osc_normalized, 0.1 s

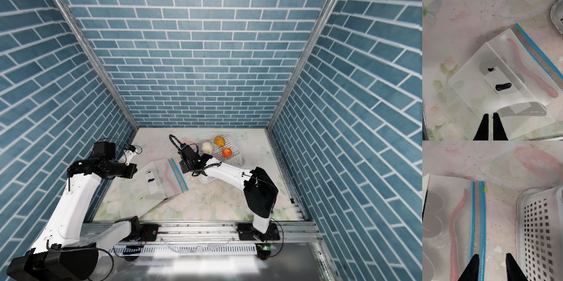R 315 79 140, 45 44 -78, 53 -83 -17, 29. L 246 324 199, 42 -7 -91, -17 -99 0, 6. Camera -57 -61 801, 64 -1 -77, -1 -100 1

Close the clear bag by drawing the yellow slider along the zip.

[-0.008, -0.011, 0.007, 0.000, 0.000, 0.000, 0.37, 0.000, 0.000, 0.000, 0.000, 0.000, 0.000, 0.87]
